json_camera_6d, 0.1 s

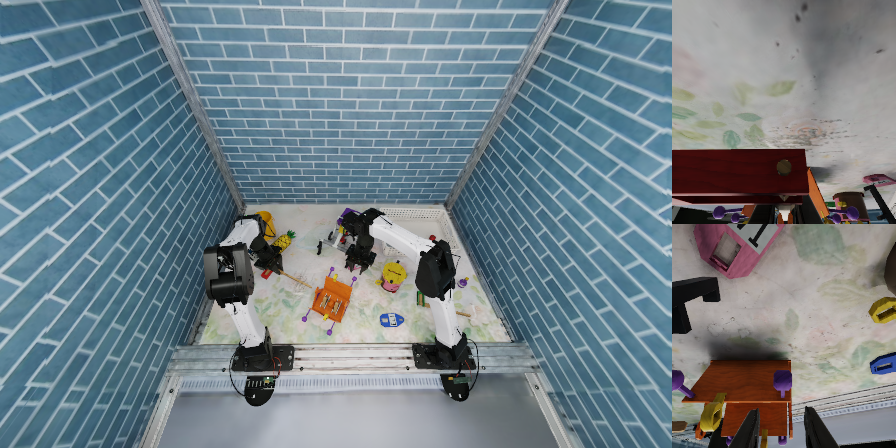R 78 179 836, -15 82 55, 89 35 -28, 33. L -225 185 863, 35 74 58, 44 -67 59, 15. Camera 864, 1 -65 -76
{"right": {"position": [0.078, 0.179, 0.836], "rotation": [0.421, -0.454, 0.785, 0.894, 0.354, -0.275], "gripper": 0.033}, "left": {"position": [-0.225, 0.185, 0.863], "rotation": [-0.826, -0.049, 0.562, 0.444, -0.670, 0.595], "gripper": 0.015}}

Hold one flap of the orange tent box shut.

{"right": {"position": [0.076, 0.195, 0.847], "rotation": [0.419, -0.455, 0.786, 0.896, 0.348, -0.276], "gripper": 0.033}, "left": {"position": [-0.225, 0.185, 0.863], "rotation": [-0.826, -0.049, 0.562, 0.444, -0.670, 0.595], "gripper": 0.000}}
